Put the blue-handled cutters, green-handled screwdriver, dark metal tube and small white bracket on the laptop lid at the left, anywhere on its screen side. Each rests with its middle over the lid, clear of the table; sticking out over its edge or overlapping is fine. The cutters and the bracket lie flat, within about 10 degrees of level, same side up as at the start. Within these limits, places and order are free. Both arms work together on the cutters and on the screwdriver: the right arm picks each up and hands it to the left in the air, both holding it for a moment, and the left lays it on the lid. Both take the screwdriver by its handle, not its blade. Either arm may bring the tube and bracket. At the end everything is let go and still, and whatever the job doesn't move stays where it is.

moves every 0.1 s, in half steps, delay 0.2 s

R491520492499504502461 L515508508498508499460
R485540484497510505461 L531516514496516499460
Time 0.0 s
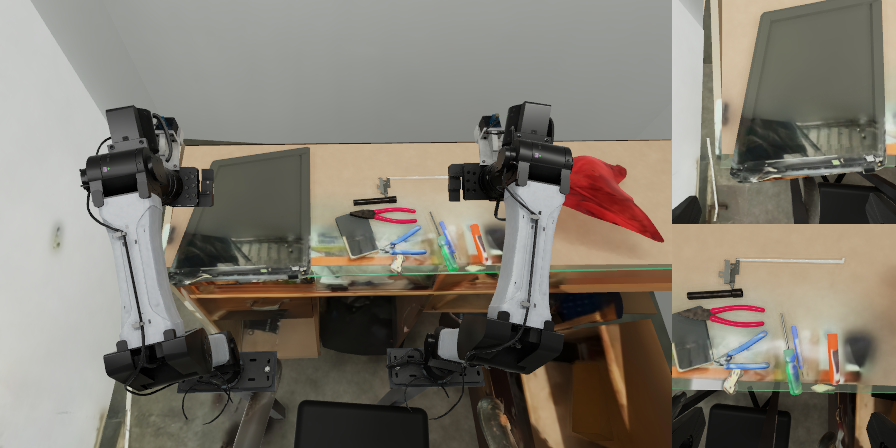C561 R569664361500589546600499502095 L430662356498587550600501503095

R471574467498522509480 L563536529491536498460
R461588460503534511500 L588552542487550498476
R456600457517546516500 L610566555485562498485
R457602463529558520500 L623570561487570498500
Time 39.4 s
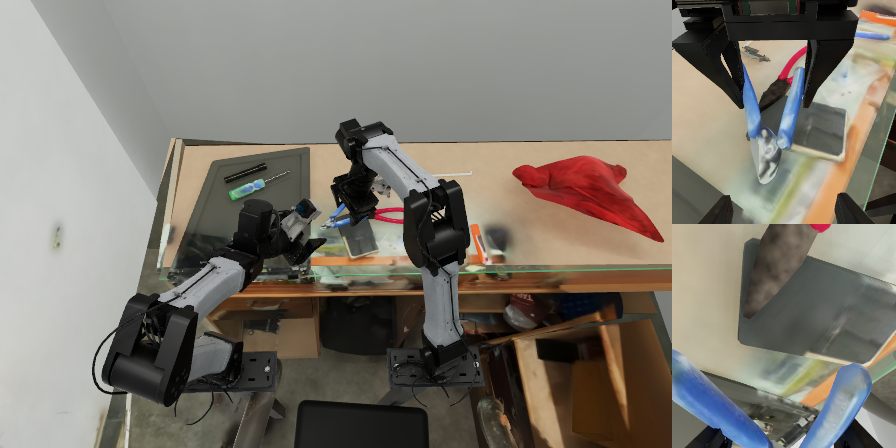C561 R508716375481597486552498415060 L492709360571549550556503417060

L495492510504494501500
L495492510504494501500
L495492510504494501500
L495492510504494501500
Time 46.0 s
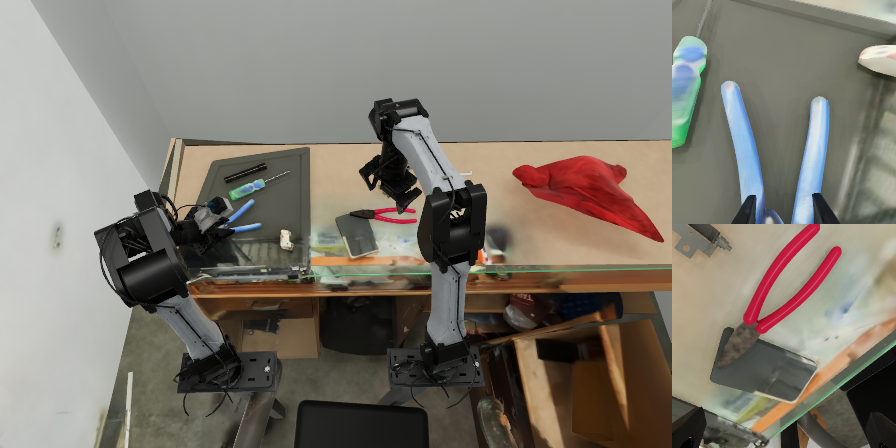C561 R532704379500599490566492425094 L436727373565560547550513414032

R506470521517500501500 L514516477488502487490
R506470521517500501500 L511516476487502491524
R506472519516500499500 L511516476485502492524
R503478516515500500500 L511516476485500492521
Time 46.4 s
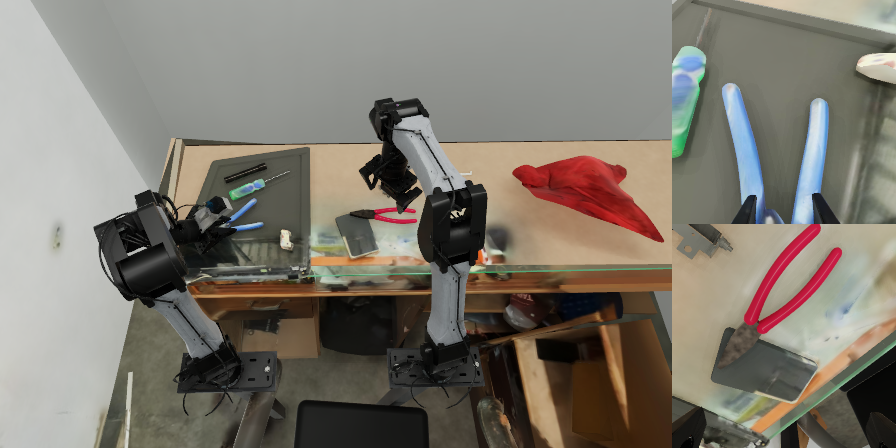C561 R532703379500600491566493425094 L437727374568557546548513413032

R500490513508500500500 L512508478487500491500
R499500511 L510506478489500493500
R498502509 L510506478489500493500
R498504509 L510506478489500493500
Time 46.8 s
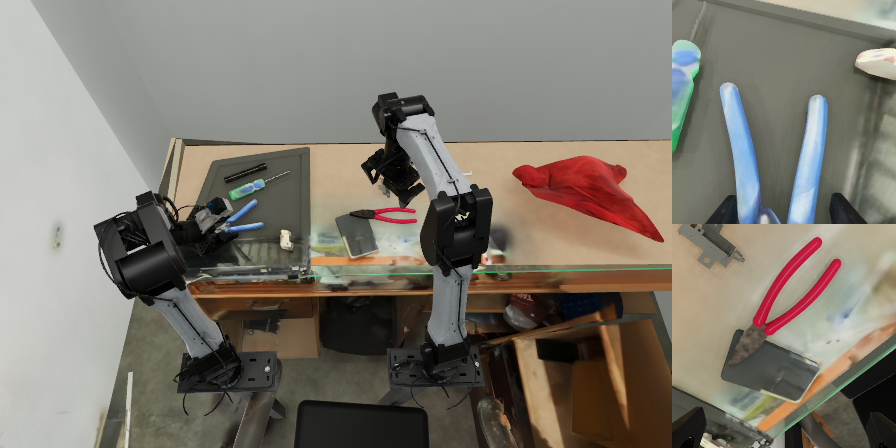C561 R533700380500600496566497425094 L437729373568557545548511413054

R498504509 L510506478489500493500
R498504509 L505482475497498497500
R498506507 L500456471504496501500
R500508506 L489416464502498501500
R500508506 L479380465500502500500
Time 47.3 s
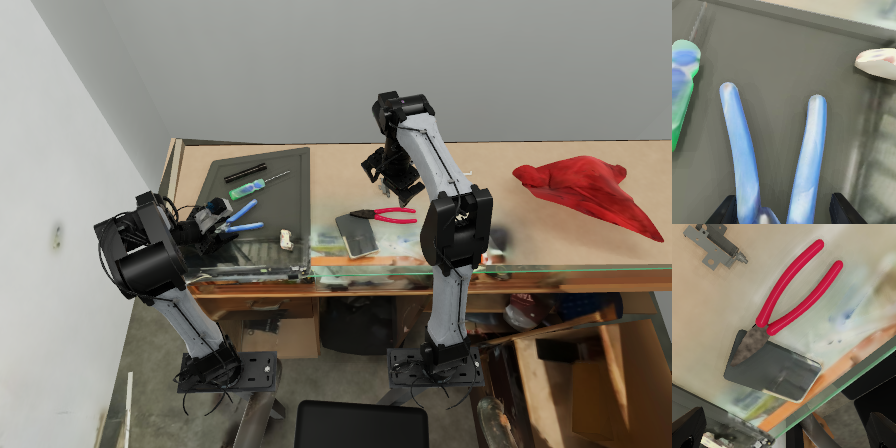C561 R532699381500600497566498425094 L437728373568557546549511413054

R500508506 L475372464492506494500
R500508506 L478378454483508486500
R500508506 L493404442478506484500
R500508506 L504424438478504482500
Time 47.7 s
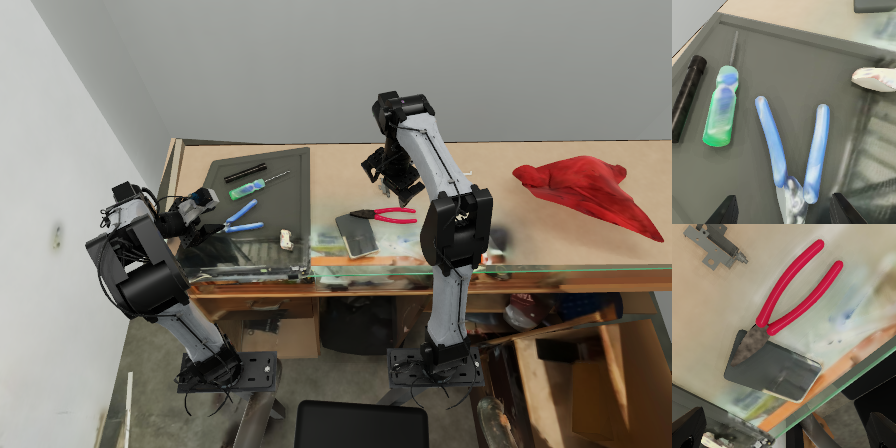C561 R532699381500600497566498425094 L430712372565558549549517415054

R500508506 L517454447480504483500
R497508505 L520470461488504487500
R497508505 L519480471491502490500
R498508507 L515482479493502492500
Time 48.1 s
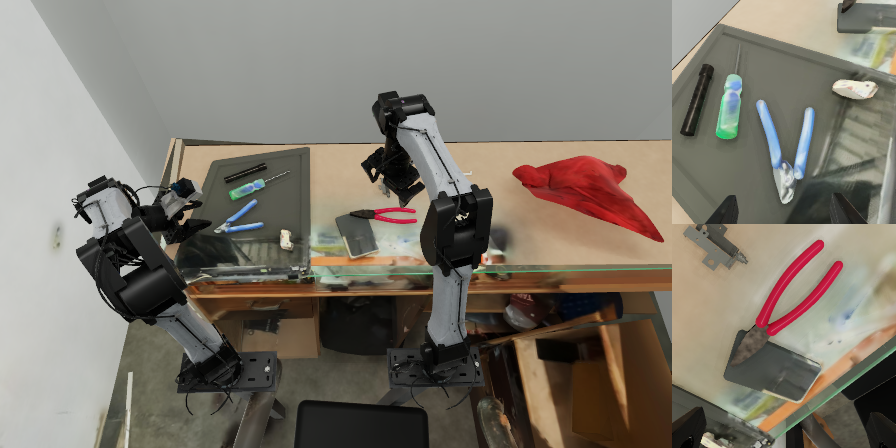C561 R533699381500600497566498425094 L427703367568558545549510413054

R497508505 L511482482496500493500
R499508504 L510482484496500493500
R500508506 L509482487496500495500
R497508505 L511482486496500495500
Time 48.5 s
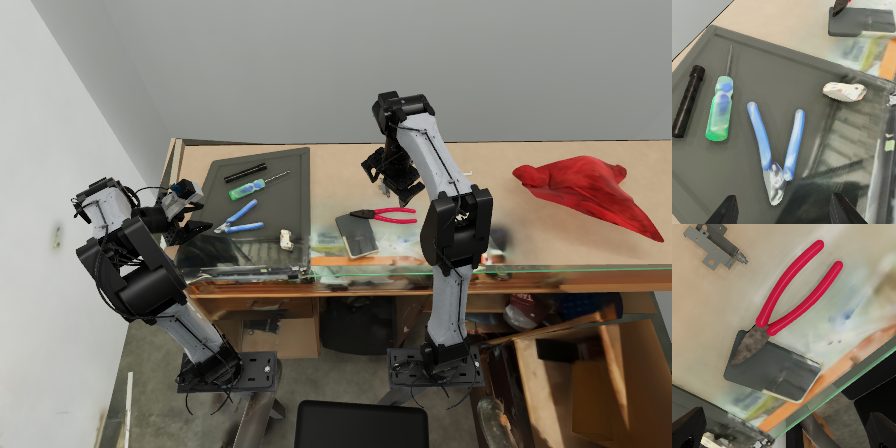C561 R533699381500600497566498425094 L428703366569558543548508413054

R497508505 L509482487496500495500
R499508504 L509482487498500494500
R498508507 L509482489498500494500
R498508507 L509482489498500494500
R499508504 L509482489498500494500
R497508505 L509482489498500494500
R498508507 L509482489498500494500
R498508507 L509482489496500495500
R497508505 L509482489498500494500
R497508505 L509482489
R497508505 L508484491
R500508506 L508484491
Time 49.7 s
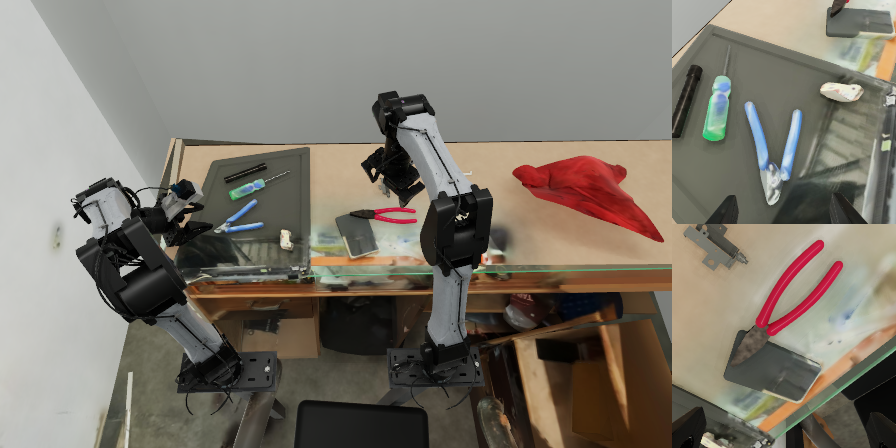C561 R533699381500600497566498425094 L428703365570558542548507412054

R500508506 L508484491
R499508504 L506484492
R499508504 L508484491
R499508504 L506484492
R499508502 L507484494
R499508502 L505484494
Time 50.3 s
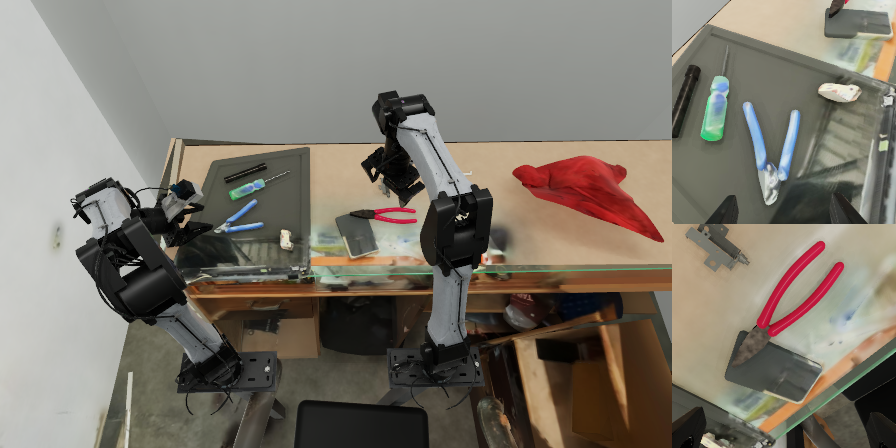C561 R533699381500600497566498425094 L428702365570558542548506412054

R499508502 L505486496
R499508502 L505486496
R499508502 L505486496
R499508502 L505486496
R498508501 L505486496
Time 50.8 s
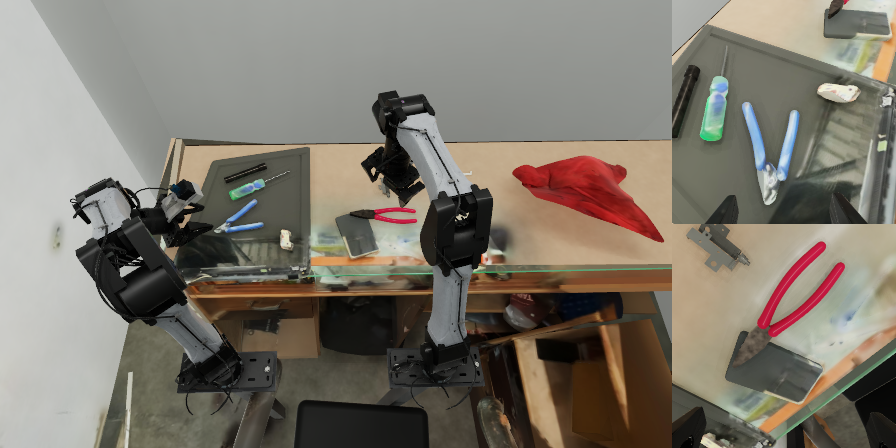C561 R532699381500600498566498425094 L428702365570558542548506412054

R500508500 L505486496
R500508500 L504490499
R500508500 L502494499
R500506500 L501496502
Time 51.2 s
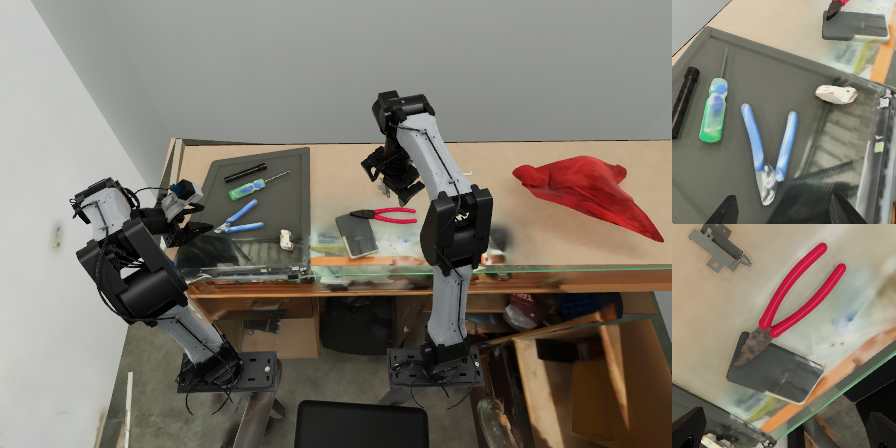C561 R532699381500600498566499425094 L429701364570558542548506412054

R500508500 L501496502
R500508500 L501496502
R500508500 L501496502
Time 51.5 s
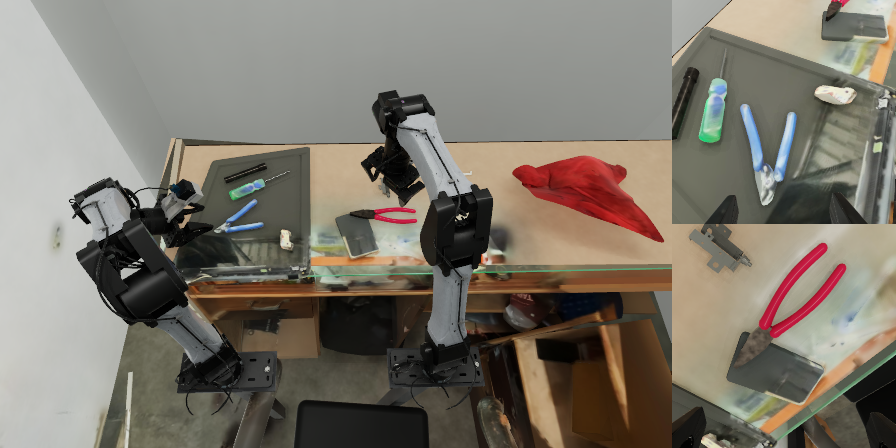C561 R532699381500600498566499425094 L429701364570558542548506412054

done
